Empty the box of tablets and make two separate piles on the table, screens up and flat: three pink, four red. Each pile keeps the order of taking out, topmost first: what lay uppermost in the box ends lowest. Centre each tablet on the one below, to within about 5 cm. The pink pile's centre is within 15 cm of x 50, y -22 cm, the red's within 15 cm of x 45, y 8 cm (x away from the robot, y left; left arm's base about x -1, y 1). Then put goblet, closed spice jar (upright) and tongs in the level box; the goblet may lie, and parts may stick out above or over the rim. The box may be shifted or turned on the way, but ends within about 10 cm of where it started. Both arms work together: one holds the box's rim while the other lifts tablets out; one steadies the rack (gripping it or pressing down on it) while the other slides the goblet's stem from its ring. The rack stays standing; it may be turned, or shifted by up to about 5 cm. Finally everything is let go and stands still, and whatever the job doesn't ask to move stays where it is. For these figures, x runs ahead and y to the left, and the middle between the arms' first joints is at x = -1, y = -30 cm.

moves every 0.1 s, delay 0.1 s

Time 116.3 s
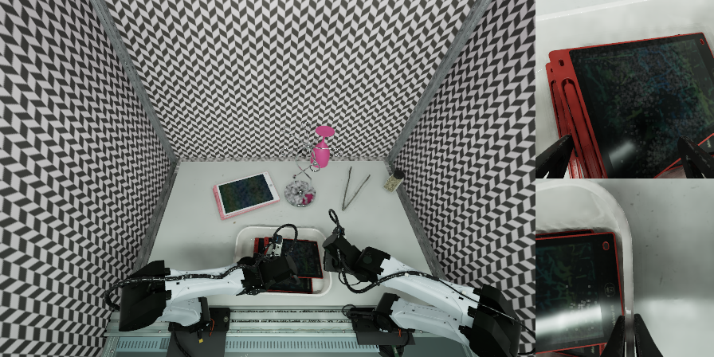C552 R553711322483590539598521495008 L506706319524579556595493469092

R493506488495491500492 L510490495504487477500
R493506488495491500492 L507493493499487479500
R494506488495491500492 L508492493494486478500
R493506488495491500492 L509491493491487478500
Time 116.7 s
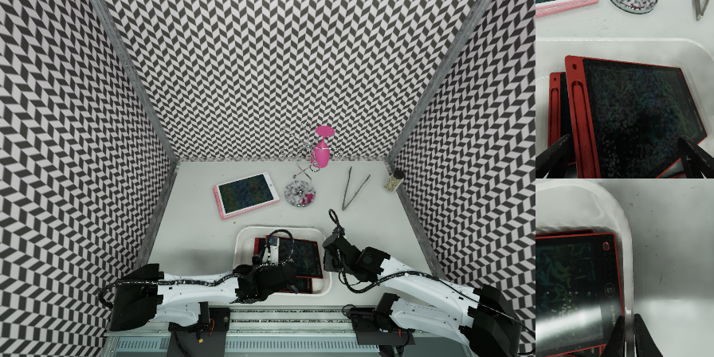C552 R553711322483590539598520495008 L508700320530567568596479479092

R493506488495491500492 L510489493488487477500
R493506488495491500492 L508488494487488478500
R493506488495491500492 L500491497487488482500
R493506488495491500492 L487500500487488489500
